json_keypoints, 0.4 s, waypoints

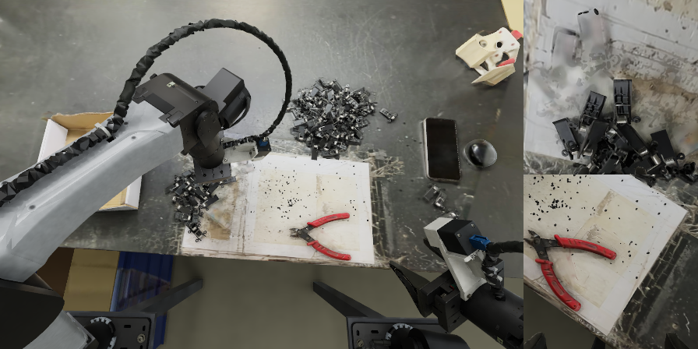R 171 -266 169, 54 33 -78, 51 -86 0, 69. L 345 78 77, 2 0 -100, -97 -23 -2, 26. Camera 178 -22 571, 30 1 -95, 2 -100 0
{"right": {"points": [106.7, -304.5, 262.1, 148.4, -227.1, 169.0, 194.2, -303.9, 168.6]}, "left": {"points": [342.9, 78.5, 197.1, 322.6, 73.1, 76.7, 367.6, 83.7, 77.5]}}

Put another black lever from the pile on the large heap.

{"right": {"points": [106.7, -304.3, 262.2, 148.3, -227.0, 168.9, 194.2, -304.0, 168.6]}, "left": {"points": [336.9, 77.4, 135.4, 314.0, 73.1, 15.4, 359.5, 84.2, 15.5]}}
